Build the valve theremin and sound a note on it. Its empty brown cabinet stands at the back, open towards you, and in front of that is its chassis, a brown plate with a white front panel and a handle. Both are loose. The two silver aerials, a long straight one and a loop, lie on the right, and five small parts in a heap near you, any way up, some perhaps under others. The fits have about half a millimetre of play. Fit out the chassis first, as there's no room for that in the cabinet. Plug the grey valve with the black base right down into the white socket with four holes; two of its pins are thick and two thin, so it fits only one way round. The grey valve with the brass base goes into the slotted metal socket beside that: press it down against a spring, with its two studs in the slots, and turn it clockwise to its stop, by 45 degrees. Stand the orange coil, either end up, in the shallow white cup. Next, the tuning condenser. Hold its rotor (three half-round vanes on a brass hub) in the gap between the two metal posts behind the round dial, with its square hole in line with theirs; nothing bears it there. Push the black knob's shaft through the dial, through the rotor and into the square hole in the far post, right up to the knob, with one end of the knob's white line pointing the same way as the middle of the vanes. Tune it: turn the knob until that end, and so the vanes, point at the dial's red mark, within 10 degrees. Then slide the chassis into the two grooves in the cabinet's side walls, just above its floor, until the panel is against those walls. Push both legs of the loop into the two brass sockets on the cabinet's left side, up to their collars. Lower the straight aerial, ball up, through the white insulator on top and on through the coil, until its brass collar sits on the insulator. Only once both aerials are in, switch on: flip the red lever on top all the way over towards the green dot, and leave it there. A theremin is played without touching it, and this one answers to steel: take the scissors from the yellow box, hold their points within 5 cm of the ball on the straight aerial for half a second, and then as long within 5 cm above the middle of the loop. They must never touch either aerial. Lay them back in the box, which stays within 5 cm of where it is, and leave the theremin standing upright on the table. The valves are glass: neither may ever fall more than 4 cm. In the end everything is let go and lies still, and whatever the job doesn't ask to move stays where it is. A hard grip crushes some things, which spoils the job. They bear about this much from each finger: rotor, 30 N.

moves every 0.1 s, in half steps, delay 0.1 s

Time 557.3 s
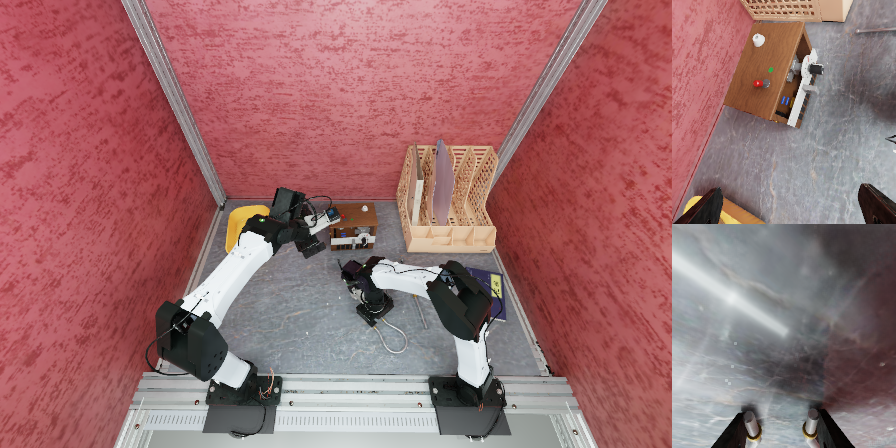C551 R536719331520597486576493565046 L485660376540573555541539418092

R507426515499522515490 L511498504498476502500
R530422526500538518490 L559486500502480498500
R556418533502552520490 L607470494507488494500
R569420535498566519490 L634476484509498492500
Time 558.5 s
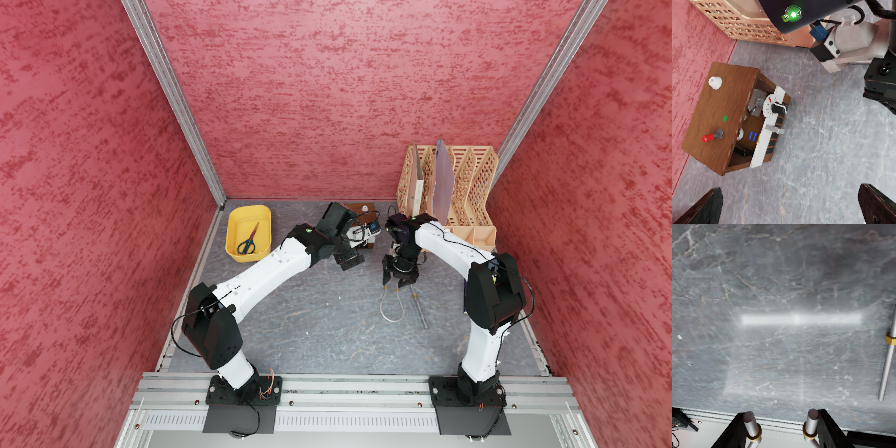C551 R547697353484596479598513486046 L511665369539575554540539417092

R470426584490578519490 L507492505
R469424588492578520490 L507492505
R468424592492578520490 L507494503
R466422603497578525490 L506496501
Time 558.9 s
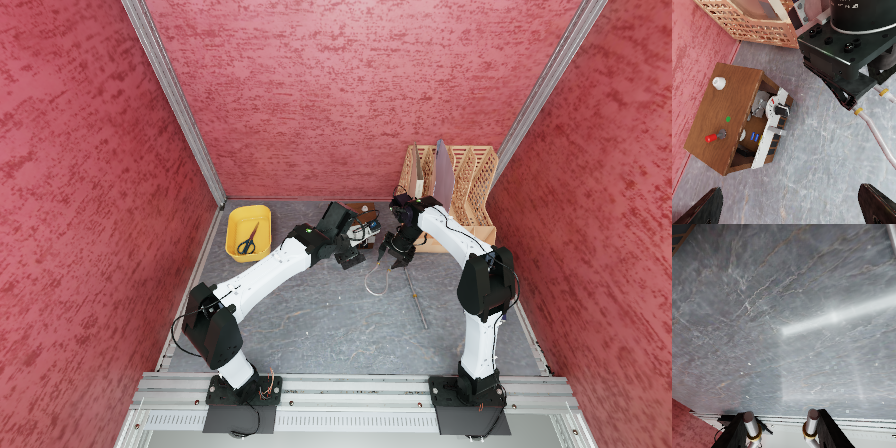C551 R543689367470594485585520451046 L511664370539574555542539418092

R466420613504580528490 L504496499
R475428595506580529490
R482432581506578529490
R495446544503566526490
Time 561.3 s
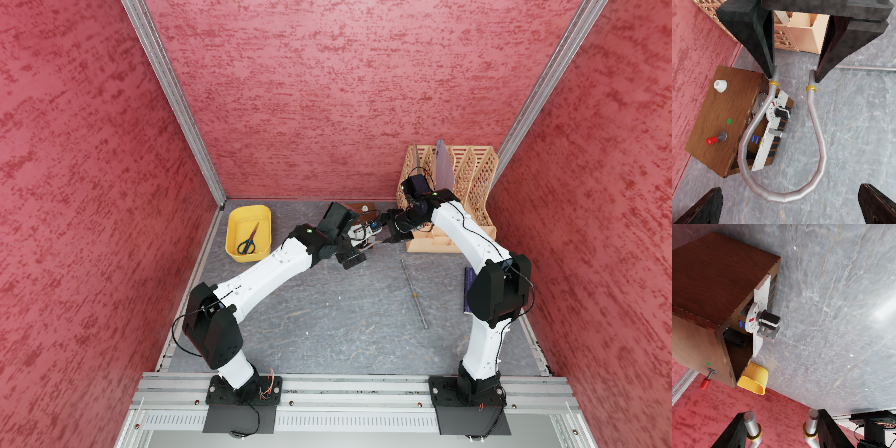C551 R538675381450586513529531409046 L511664370539573556542539418092

R500512498
R500508498
R500504498
hold
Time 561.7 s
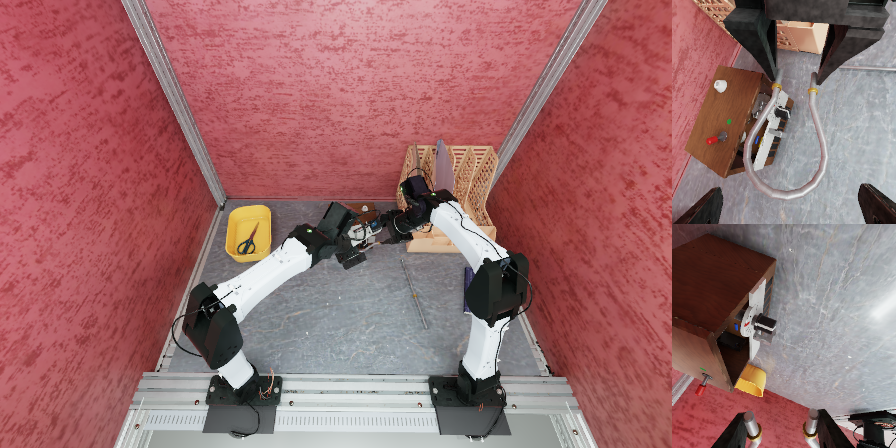C551 R538677381451586512529529409046 L511664370539573556542539418092

hold
L503502505
L506504511502500500500
L513516522502500502500
L517532531501498504500
L522540536
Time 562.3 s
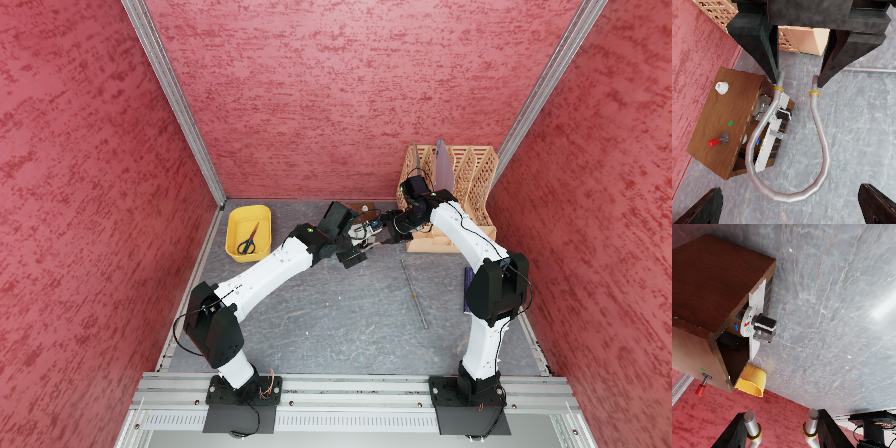C551 R538677381451586512529529409046 L512664371539573556542539418092

L522540538499498504500
L517530533
L514522530
L506516521
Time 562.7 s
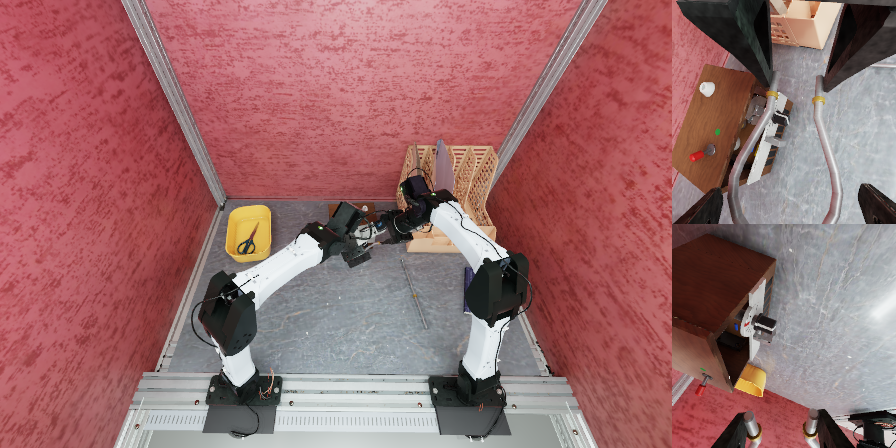C551 R538677381451586512529529409046 L515671375537576554541539418092

L506514517502498500500
L503512514
L502512512
L500508510500498500460
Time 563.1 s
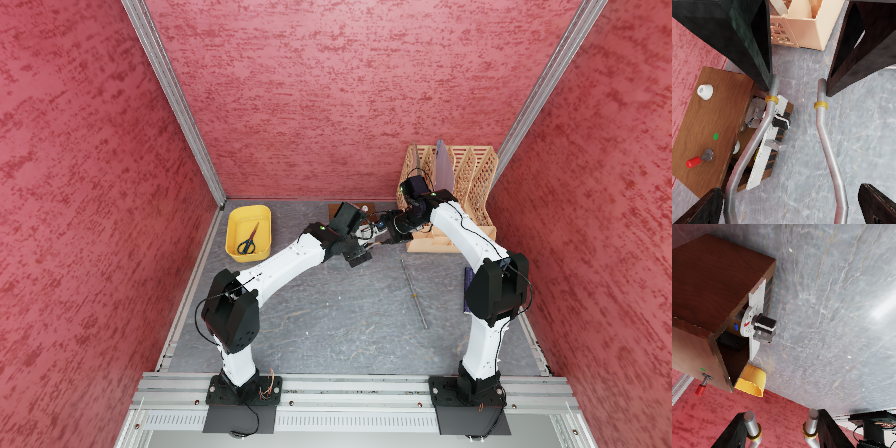C551 R538677381451586512529529409046 L516672376537576554541539418092

L500506510502498500460
L500506508500500500460
L502506508500500500460
L502506508500500500460
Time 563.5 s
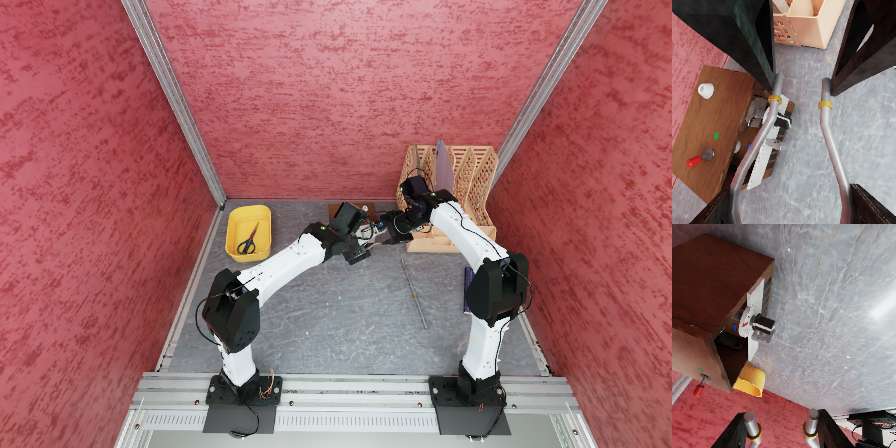C551 R538677380451586512529529409046 L516672376536576555541540418077

L502506508
L501504506
L499504504
L498504502
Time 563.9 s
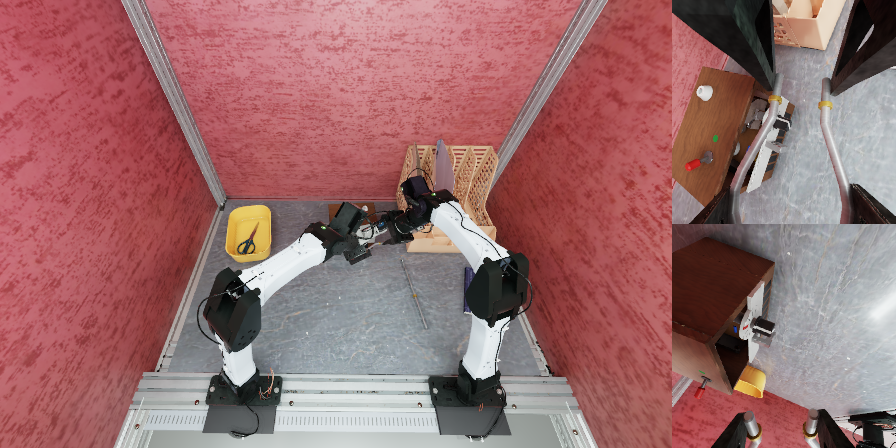C551 R539677381451586512529529409046 L517672376537575554541539418077

hold
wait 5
R500498500500500502516
R500498500500500502516
R500498500500500502515
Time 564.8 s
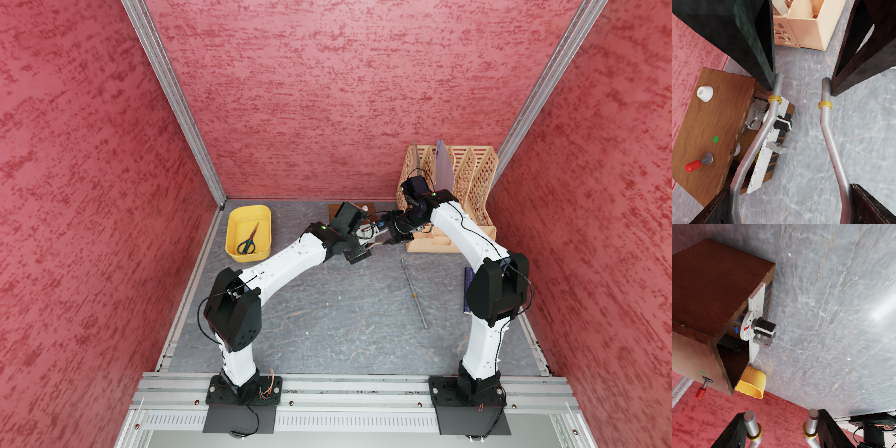C551 R539677381451586512529529409053 L517673377537575555541540418077

hold
L501494496
L501494496
R510498488497498495500 L501494496
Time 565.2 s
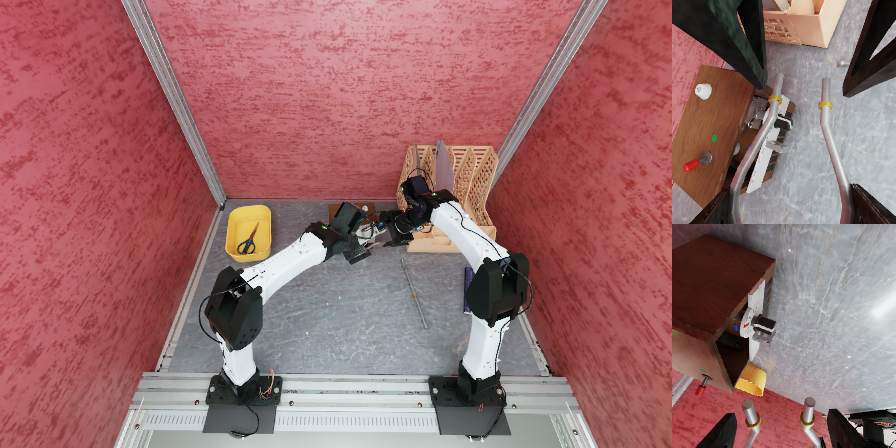C551 R539677381450586512529529409061 L516674377536576554541539418077

R519494476494496493500 L501494496
R529478482501490485500 L501494496
R537460492512484481500 L499494496
R520442516533470471500 L496494489499512494490
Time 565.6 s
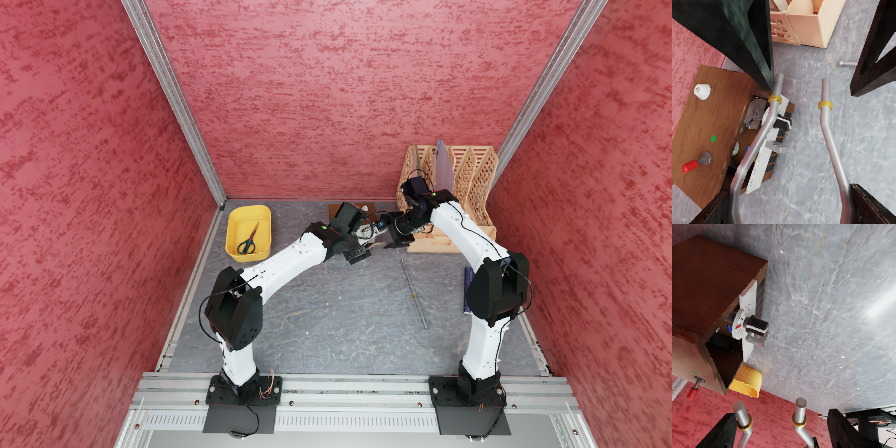C551 R540677379452587509532527409061 L517674377536576554541539418077

R499442535548458464500 L494494479496526491490
R457450558562440456500 L451500471492532489490
R419468570569426451500 L412494469491534488490
R407486583579420447500 L377488470493532485490
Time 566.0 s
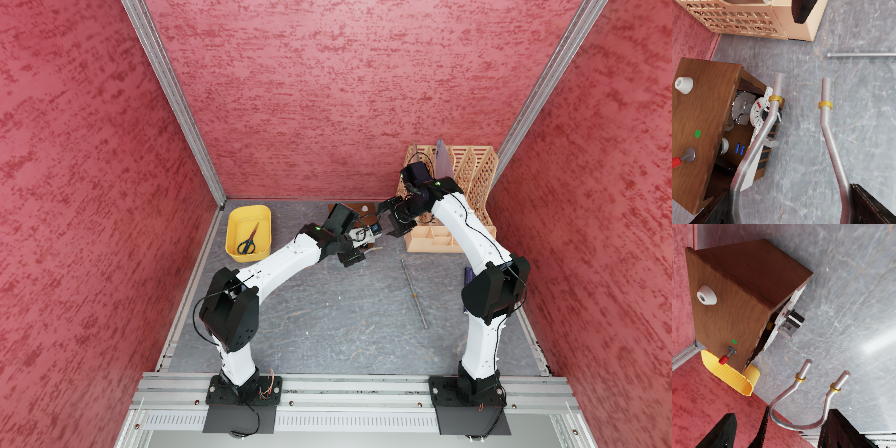C551 R536665385459588524552544427061 L511677375541578547536534413077

R417490593585420448500 L367484470492532483490
R451492596589424447500 L369496478490534484490
R468488603593426448500 L374510483486534482490
R481492596593426446500 L382534502480532482490
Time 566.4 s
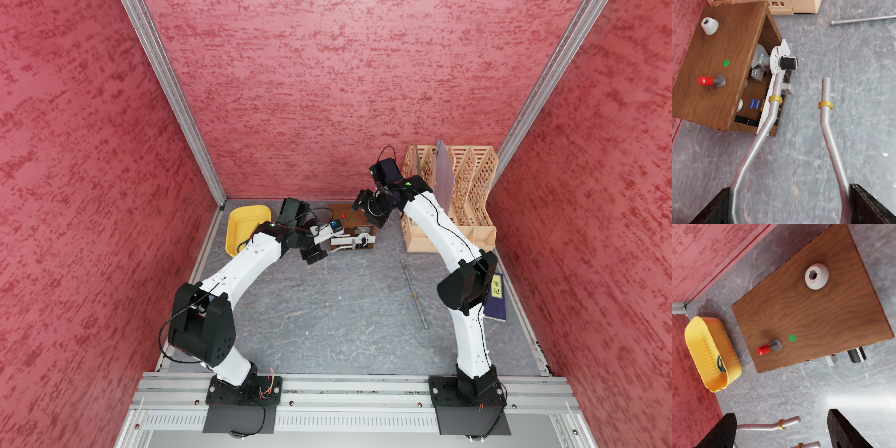C551 R522665396463584539583549474061 L485676377548576543534529410077

R478500590591426444500 L390550513476530481490
R479498584589428445460 L405562544473524479490
R478492582589430449460 L412558567477518476490
R483500573579440457473 L448556582481516475490
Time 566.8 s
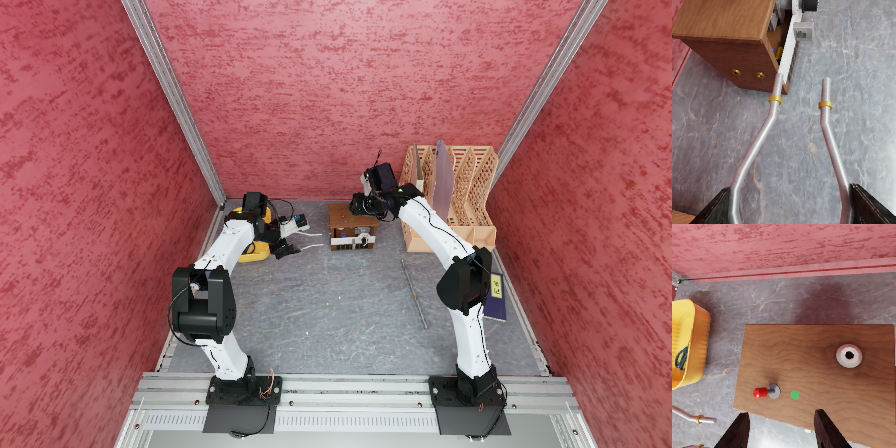C551 R519669407464575555593529522033 L463685386554577532532516407077

R488504568568452463494 L477558586483514475490
R493510555552466475500 L523566581483516477490
R497518546539478484500 L552572575483518479490
R503536532524490489500 L562556552486516482490
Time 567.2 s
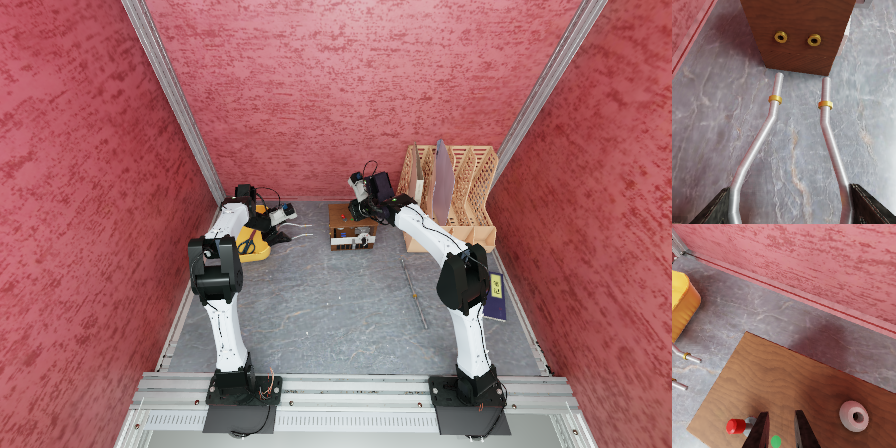C551 R517675412460567563587505549017 L455697404560576527531509405077

R509542525515496493500 L564538534490514484490
R508534521511500496500 L558514504491512486490
R508528521509500496500 L549500492491508488490
R510522518507502496500 L538498486489506488490
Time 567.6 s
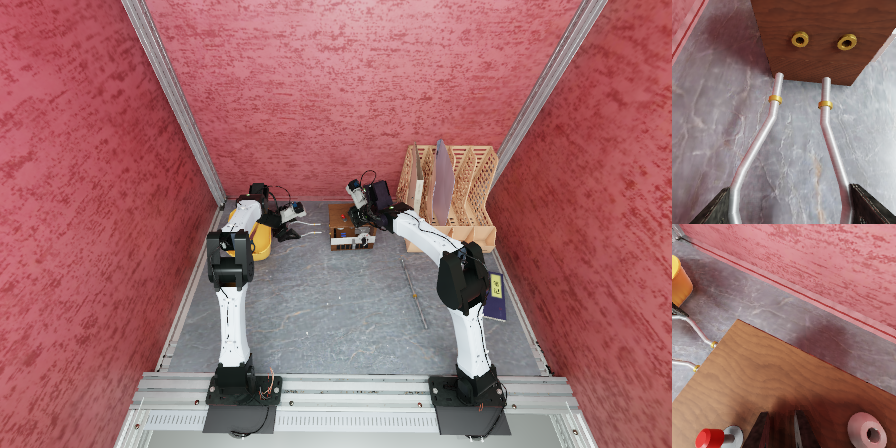C551 R516682413460565564585500553017 L462704412563574522526507404077

R513526512 L531500483489506488490
R514526509 L525502484490506490490
R514526507499502494500 L521502485490504490490
R515526505496502493500 L519502486490504490490
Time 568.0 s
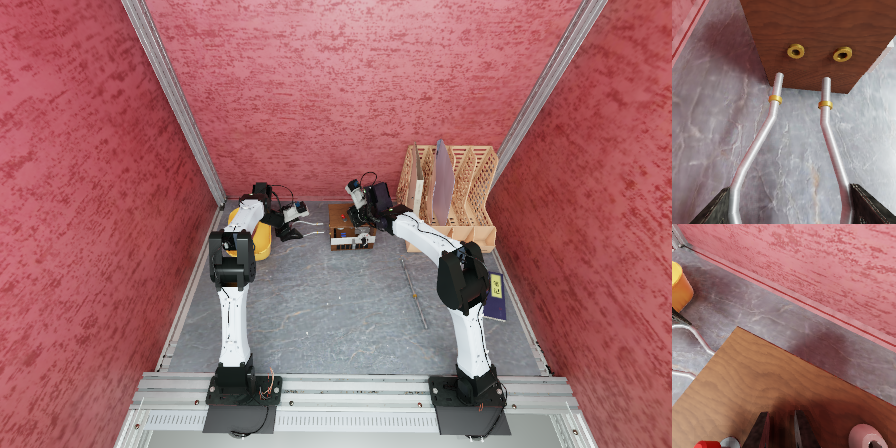C551 R516682414458562566584499554017 L464703412563574522525507403077

R517526505496504493500 L519504484490504490490
R515526505496504493500 L517504484490504490490
R515526505496504493500 L517504484492506489490
R515524503496502493500 L516504487492504491490
